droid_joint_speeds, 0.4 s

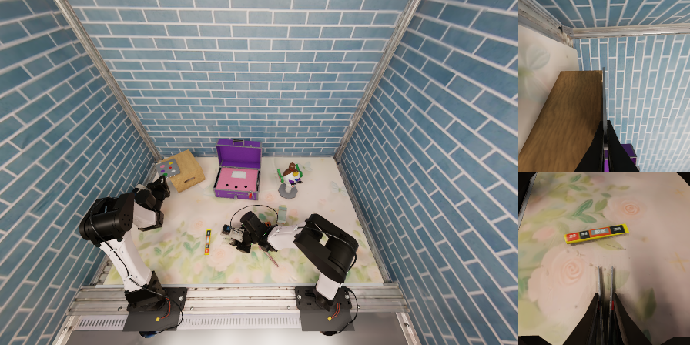R joints 51 103 41 13 -22 -23, 204 46 15, 9 71 -69, 99 -14 -2, 20. L joints 15 119 41 77 8 -90, 487 410 112, 99 12 -2, 2 1 100, 4. Camera -54 -58 801, 64 -1 -77, -1 -100 1

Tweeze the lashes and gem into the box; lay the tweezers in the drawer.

[-0.26, -0.57, 0.05, -0.64, 0.11, 0.09, 0.79, -0.33, -0.65, -0.09, -0.73, -0.23, 0.71, 1.00]
